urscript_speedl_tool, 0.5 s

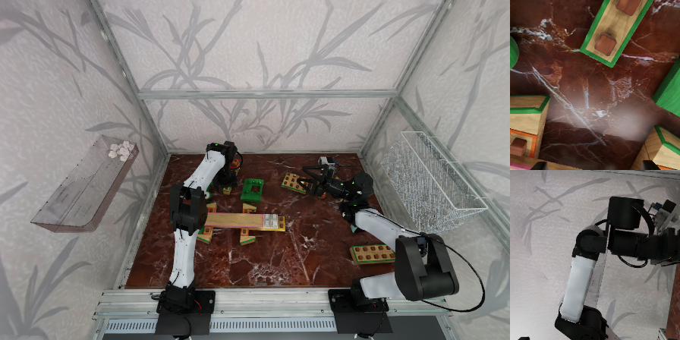R 167 582 460, -92 -11 37, -6 99 13, 80. L -138 778 535, -4 100 1, 97 4 25, 54. Camera 886, -1 77 64, 100 1 0

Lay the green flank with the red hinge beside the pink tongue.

speedl(in_tool([0.000, 0.000, 0.000, 0.00, 0.00, 0.00]), a=5) # right
rq_move(38) # right
speedl(in_tool([0.098, -0.007, 0.065, -0.03, 0.03, 0.65]), a=5) # left
rq_move(109) # left
